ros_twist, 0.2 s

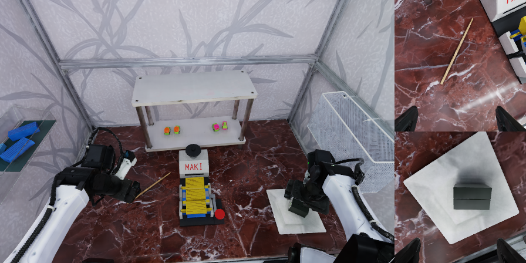R 193 -370 118, 13 -8 -99, -52 -86 0, 83. L 252 248 183, 41 -19 -89, -42 -91 1, 87. Camera -116 22 828, 70 -4 -72, -6 -100 0

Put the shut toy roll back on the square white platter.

right_twist: {linear: {x: 0.000, y: 0.000, z: 0.000}, angular: {x: 0.00, y: 0.00, z: 0.00}}
right_gripper: {position: 0.084}
left_twist: {linear: {x: 0.000, y: 0.000, z: 0.000}, angular: {x: 0.00, y: 0.00, z: 0.00}}
left_gripper: {position: 0.088}
